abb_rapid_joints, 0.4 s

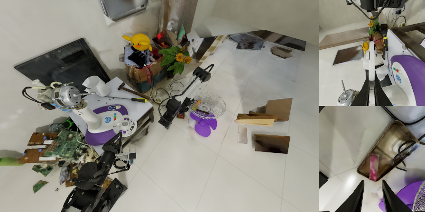R joints -102 153 37 25 0 -77, -41 -504 -250, 0 2 -100, -42 -91 -1, 39. L joints -70 46 13 24 -2 100, 112 16 189, 37 -92 -16, 11 21 -97, 9. Camera -120 0 700, 29 -40 -87, -81 -58 0
T_ROB_R: MoveAbsJ [-101.6,153.2,37.1,25.4,0.4,-76.7], vmax, fine, tool0;
T_ROB_R: g_MoveTo 38.8;
T_ROB_L: MoveAbsJ [-70.5,46.5,13.3,23.9,-2.3,99.7], vmax, fine, tool0;
T_ROB_L: g_MoveTo 9.1;

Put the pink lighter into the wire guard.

T_ROB_R: MoveAbsJ [-101.3,159.4,40.8,28.1,0.4,-73.2], vmax, fine, tool0;
T_ROB_R: g_MoveTo 39.5;
T_ROB_L: g_MoveTo 0.0;
